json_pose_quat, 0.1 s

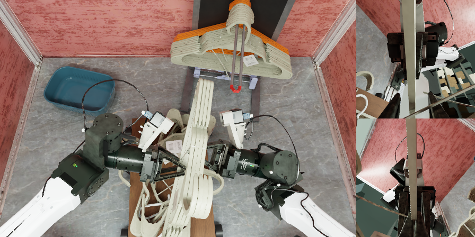R 223 -33 327, 15 97 19, 54 8 -83, 5. L 190 -8 310, -13 -98 -17, -54 -7 84, 39. Camera 10 7 913, 45 -1 -89, -1 -100 1
{"right": {"position": [0.223, -0.033, 0.327], "rotation": [0.725, -0.622, -0.127, -0.266], "gripper": 0.005}, "left": {"position": [0.190, -0.008, 0.310], "rotation": [0.630, 0.720, -0.259, 0.134], "gripper": 0.039}}

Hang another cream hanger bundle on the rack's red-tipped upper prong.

{"right": {"position": [0.226, -0.032, 0.324], "rotation": [0.723, -0.628, -0.120, -0.261], "gripper": 0.000}, "left": {"position": [0.192, -0.005, 0.304], "rotation": [0.626, 0.727, -0.252, 0.127]}}
